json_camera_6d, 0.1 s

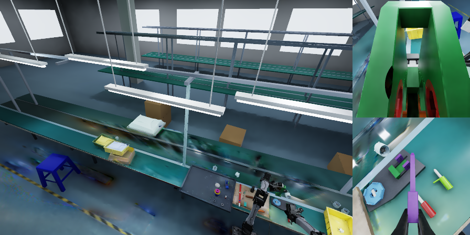R 1114 935 1597, 54 33 77, 40 71 -58, 13. L 1060 745 1695, 88 47 0, -37 68 -63, 27. Camera 1754, 0 -84 -54
{"right": {"position": [1.114, 0.935, 1.597], "rotation": [0.739, -0.624, -0.255, 0.396, 0.708, -0.584], "gripper": 0.013}, "left": {"position": [1.060, 0.745, 1.695], "rotation": [0.296, -0.557, -0.776, -0.367, 0.684, -0.631], "gripper": 0.027}}

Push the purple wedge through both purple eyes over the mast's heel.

{"right": {"position": [1.136, 0.915, 1.597], "rotation": [0.738, -0.537, -0.408, 0.275, 0.792, -0.545], "gripper": 0.000}, "left": {"position": [1.103, 0.754, 1.689], "rotation": [0.342, -0.607, -0.717, -0.362, 0.619, -0.697], "gripper": 0.000}}
